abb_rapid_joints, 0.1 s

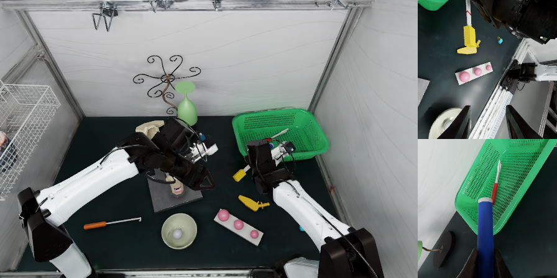R joints 20 72 49 -16 26 67, 366 -250 190, 81 -18 -57, -55 -58 -60, 18. L joints -49 97 98 -57 28 -14, 218 -61 262, -4 -68 -73, -68 -52 52, 46. Camera -140 -65 878, 65 0 -76, -1 -100 0
T_ROB_R: MoveAbsJ [19.9,72.1,49.0,-15.7,25.7,66.6], vmax, fine, tool0;
T_ROB_R: g_MoveTo 17.7;
T_ROB_L: MoveAbsJ [-48.9,97.1,98.2,-57.2,28.4,-14.1], vmax, fine, tool0;
T_ROB_L: g_MoveTo 46.2;

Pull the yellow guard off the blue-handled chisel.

T_ROB_R: MoveAbsJ [25.6,65.1,46.5,-12.8,31.7,71.4], vmax, fine, tool0;
T_ROB_R: g_MoveTo 0.0;
T_ROB_L: g_MoveTo 45.9;
